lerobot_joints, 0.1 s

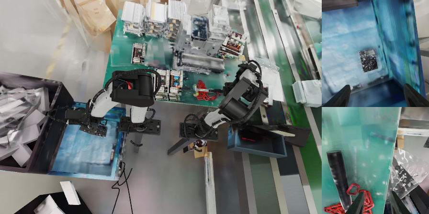R joints -33 80 48 -54 5 52, 188 -295 65, 2 -12 -99, -100 -8 -1, 38. L joints 99 88 30 -20 15 21, 7 399 -22, 23 24 -94, 95 -26 16, 80. Camera -263 169 875, 40 -12 -91, 6 -99 16
{"right_j1.pos": -32.9, "right_j2.pos": 80.0, "right_j3.pos": 48.5, "right_j4.pos": -53.9, "right_j5.pos": 5.1, "right_j6.pos": 52.3, "right_grip.pos": 40, "left_j1.pos": 98.6, "left_j2.pos": 87.8, "left_j3.pos": 29.6, "left_j4.pos": -19.7, "left_j5.pos": 15.4, "left_j6.pos": 21.0, "left_grip.pos": 85}

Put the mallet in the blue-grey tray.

{"right_j1.pos": -26.2, "right_j2.pos": 82.4, "right_j3.pos": 52.8, "right_j4.pos": -58.1, "right_j5.pos": 5.7, "right_j6.pos": 60.3, "right_grip.pos": 40, "left_j1.pos": 98.6, "left_j2.pos": 87.8, "left_j3.pos": 29.6, "left_j4.pos": -19.7, "left_j5.pos": 15.4, "left_j6.pos": 21.0, "left_grip.pos": 85}
